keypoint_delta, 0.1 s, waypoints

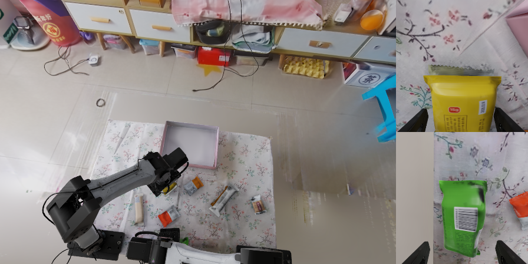R -78 861 -55, 1 100 1, -5 -1 100, 76. L -117 889 174, -2 100 -2, 74 2 67, 75. Camera 920, 1 91 41, 100 -2 0

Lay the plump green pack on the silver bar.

R501500502497498493500500502 L476459498505499505498501500
